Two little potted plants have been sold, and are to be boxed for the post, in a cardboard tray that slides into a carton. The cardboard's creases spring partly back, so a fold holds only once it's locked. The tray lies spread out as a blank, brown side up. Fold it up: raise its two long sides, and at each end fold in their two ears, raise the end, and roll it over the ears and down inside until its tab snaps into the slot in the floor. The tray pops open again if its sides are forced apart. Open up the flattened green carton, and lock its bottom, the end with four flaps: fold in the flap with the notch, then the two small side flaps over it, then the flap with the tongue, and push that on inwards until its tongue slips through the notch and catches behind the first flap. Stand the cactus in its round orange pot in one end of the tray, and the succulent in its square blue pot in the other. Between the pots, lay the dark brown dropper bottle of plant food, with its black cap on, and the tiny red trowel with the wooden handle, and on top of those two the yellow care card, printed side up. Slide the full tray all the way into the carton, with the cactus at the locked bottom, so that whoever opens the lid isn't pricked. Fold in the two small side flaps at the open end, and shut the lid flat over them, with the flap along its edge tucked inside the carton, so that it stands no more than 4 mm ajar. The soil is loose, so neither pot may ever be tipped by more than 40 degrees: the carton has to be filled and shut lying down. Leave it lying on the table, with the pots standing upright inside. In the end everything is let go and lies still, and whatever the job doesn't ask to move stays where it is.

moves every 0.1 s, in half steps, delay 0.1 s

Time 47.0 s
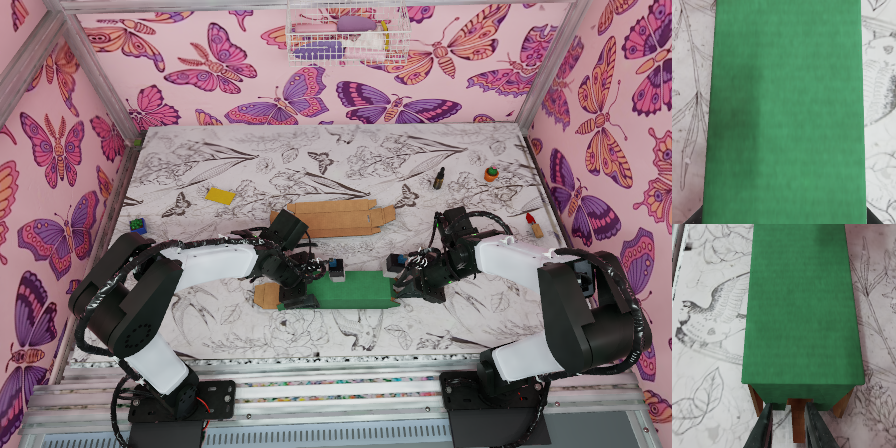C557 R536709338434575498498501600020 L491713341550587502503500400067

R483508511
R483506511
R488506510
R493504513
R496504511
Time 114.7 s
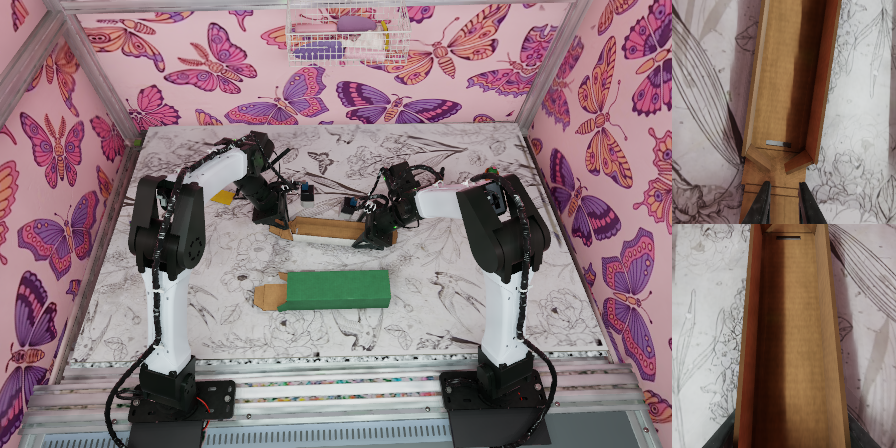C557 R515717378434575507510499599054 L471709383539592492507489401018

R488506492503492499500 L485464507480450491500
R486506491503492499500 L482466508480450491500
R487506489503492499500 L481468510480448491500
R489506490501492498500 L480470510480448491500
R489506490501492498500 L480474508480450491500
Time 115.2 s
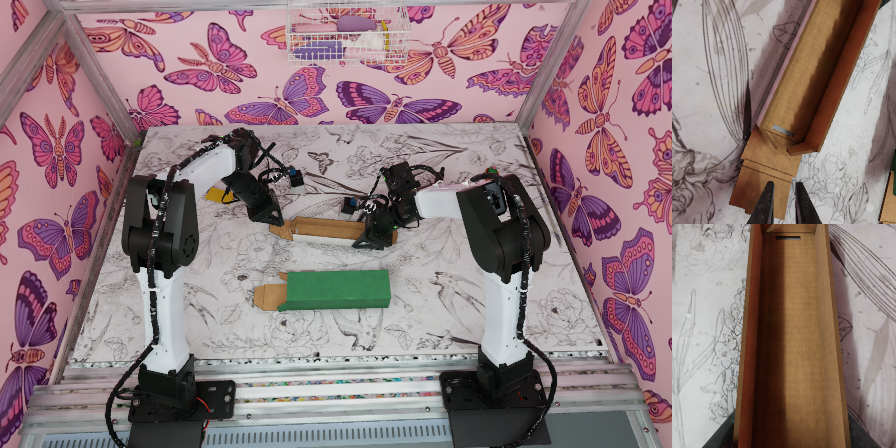C557 R515717378434575507510499599054 L468707384546588491534473410014

R488506492503492499500 L479476505480450491500
R486506491503492499500 L480480503480450491495
R486506491503492499500 L481480506482450491495
R488506492503492499500 L481478512484450492500
R489506490501492498500 L482478515484450490500
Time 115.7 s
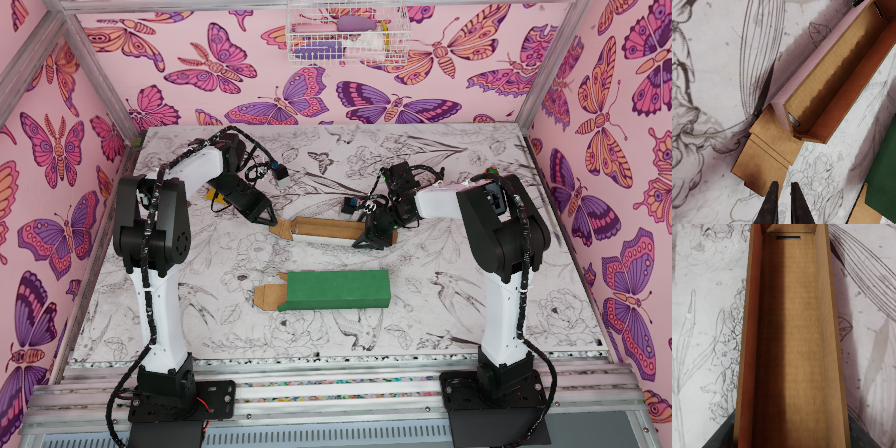C557 R515717378434575507510499599054 L464708383553584490556456430009

R489506490501492498500 L481480517486450491500
R487506489503492499500 L480480514486450491500
R488506492503492499500 L481480517486450493500
R488506492503492499500 L481480519486450491500
R489506490501492498500 L480480520486450491500
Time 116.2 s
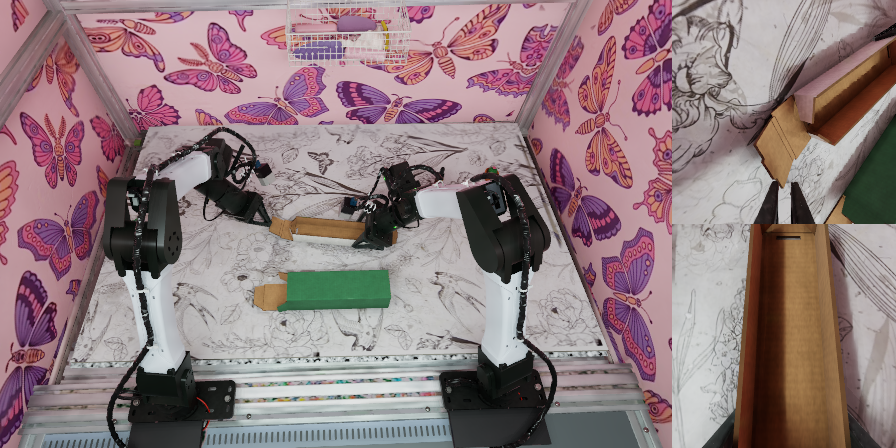C557 R515717378434575507510499599054 L461709383560580494571444457009

R487506489501492498500 L479482518486450493500
R486506491503492499500 L478482520486450493492
R486506491503492499500 L478482520486450493492
R488506492503492499500 L487500519493464495500
R489506490501492498500 L496518518499476497500
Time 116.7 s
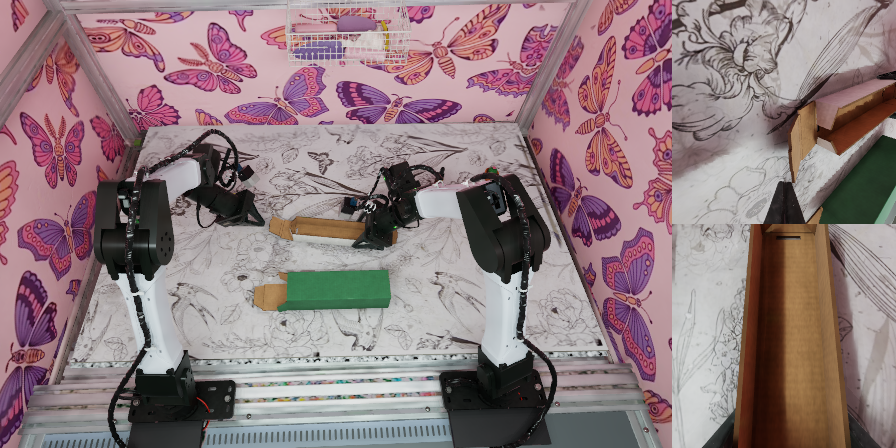C557 R515717378434575507510499599054 L458710383564577500576437485000

R489506490501492498500 L505532517506488500500
R488506492503492499500 L507544517508492501500
R488506492503492499500 L505536515508494501500
R486506491503492499500 L508526513506496502500
R486506491503492499500 L509514510
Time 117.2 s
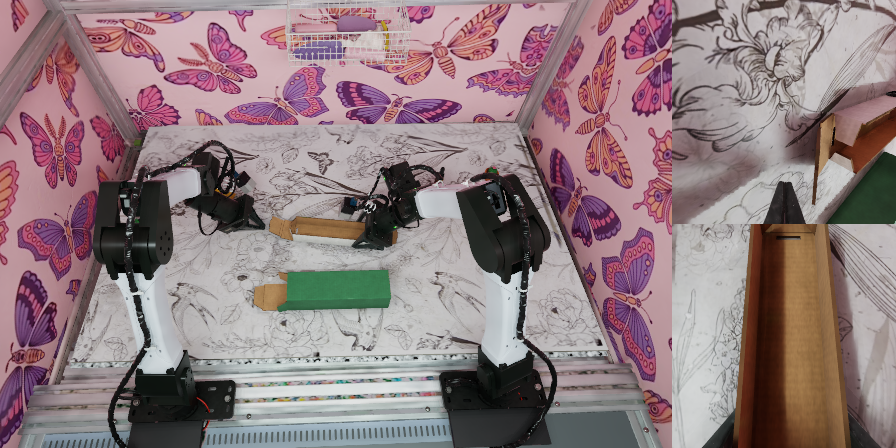C557 R515717378434575507510499599054 L457715384565576505576435494000

R487506489503492499500 L511508510
R489506490501492498500 L513508507
R489506490501492498500 L511508504
R488506492503492499500 L514502503503500503514
R488506492503492499500 L514498503503500503513
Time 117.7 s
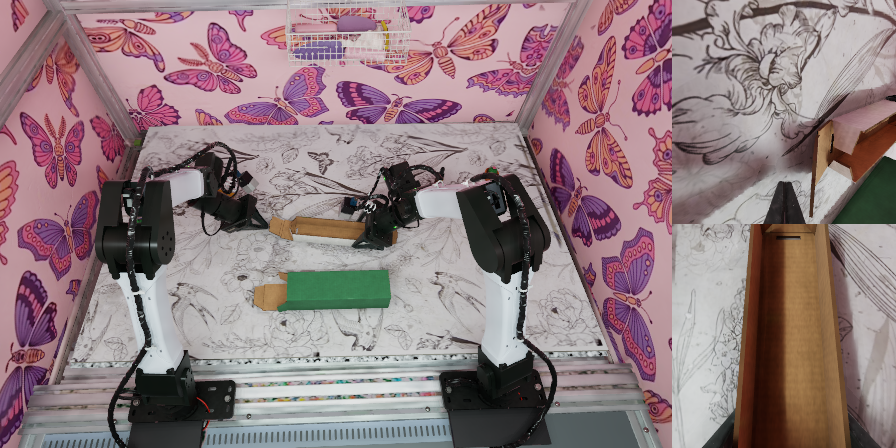C557 R515717378434575507510499599054 L459715385565575506576435494000

R488506492503492499500 L519488500503500503530
R487506489503492499500 L521478501503498503520
R487506489503492499500 L518472502503498503511
R487506489501492498500 L515466505506498502500
R489506490501492498500 L511460506508498503500
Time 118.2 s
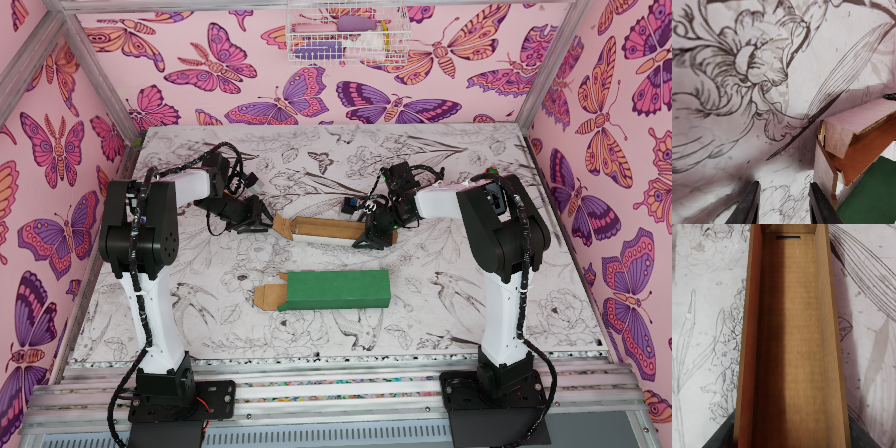C557 R515717378434575507510499599054 L462715384566575504575435495033

R489506490501492498500 L509456510509498503500
R488506492503492499500 L507460509509498503500
R488506492503492499500 L505466510509500503500
R486506491503492499500 L502472511509500503500
R486506491503492499500 L502474513509500503500
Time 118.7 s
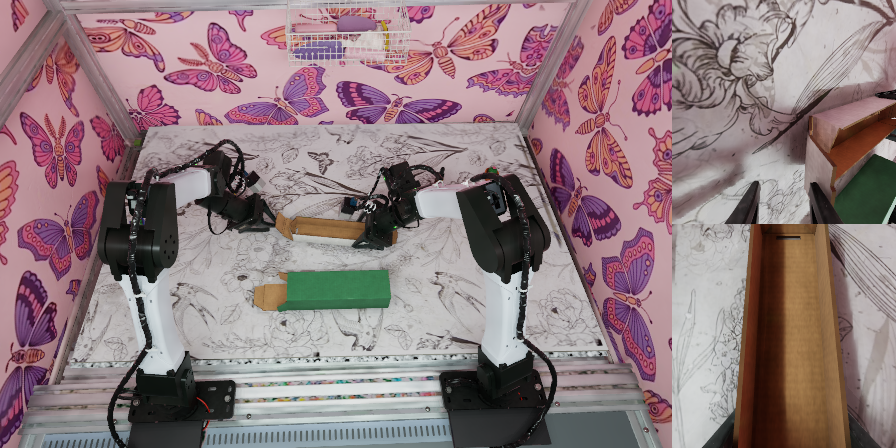C557 R515717378434575507510499599054 L463713383566575503575434496033

R486506491503492499500 L501472515511500504500
R489506490501492498500 L501472515511500504500
R489506490501492498500 L501476515509500503500
R488506492503492499500 L500482513508498503500
R488506492503492499500 L497494508
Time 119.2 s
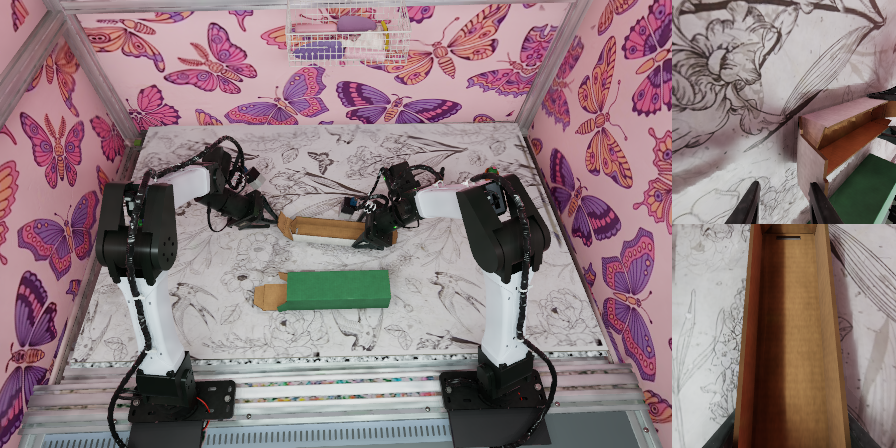C557 R515717378434575507510499599054 L464710384566575505575434493033

R488506492503492499500 L497504501
R489506490503492499500 L498508499
R487506489503492499500 L498506499
R487506489501492498500 L498506499
R487506489501492498500 L499506497
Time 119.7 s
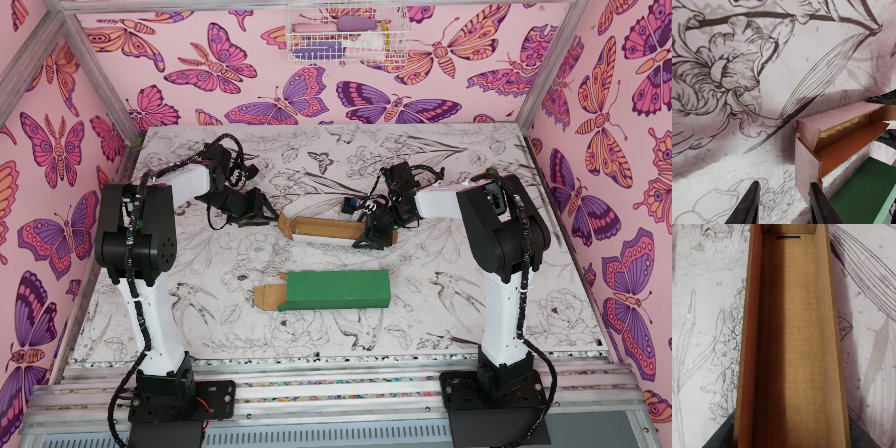C557 R515717378434575507510499599054 L464709385565576507576435493033

R488506492503492499500 L499506496
R488506492503492499500 L499506496
R488506492503492499500 L499504496
R487506489501492498500
R487506489501492498500
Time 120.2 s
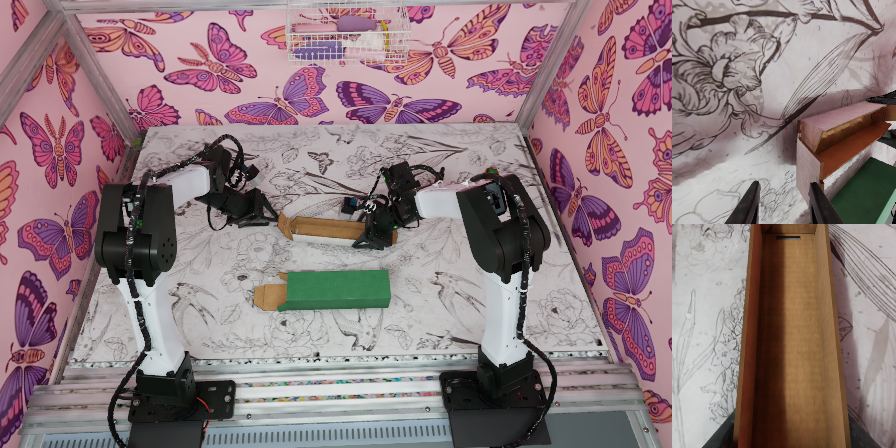C557 R515717378434575507510499599054 L464709385565576507576436493033

R488506492503492499500 L508504496500500500511
R488506492503492499500 L516508497500500500511
R488506492503492499500 L524508498500500500517
R489506490501492498500 L528506499500502500512
R489506490501492498500 L539504499500500500508
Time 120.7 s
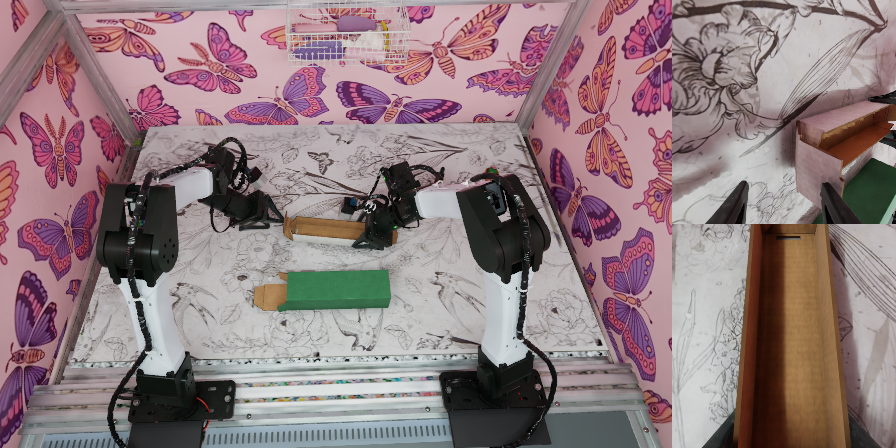C557 R515717378434575507510499599054 L466711384565576507576436494052

R487506489503492499500 L546502497
R486506491503492499500 L552502497
R486506491503492499500 L547498498
R489506490501492498500 L535498502
R489506490501492498500 L524496504
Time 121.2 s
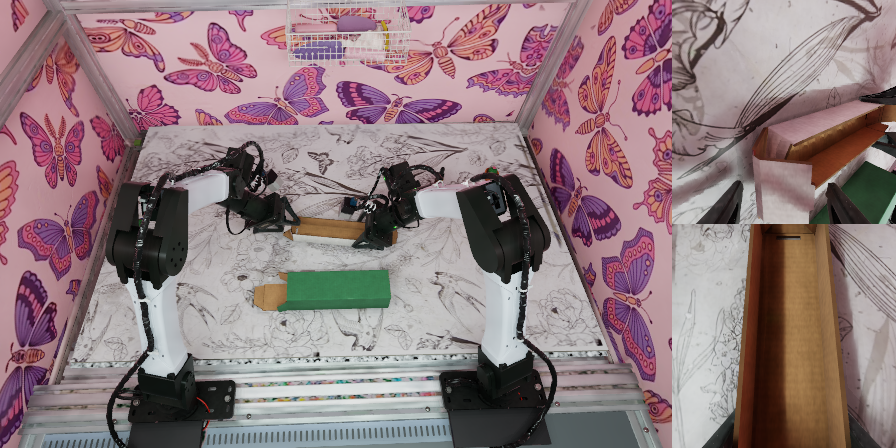C557 R515717378434575507510499599054 L475711383565576504576436493057

R488506492503492499500 L519494507
R488506492503492499500 L517494506
R488506492503492499500 L518492504
R486506491503492499500 L516492503
R487506489503492499500 L514490503
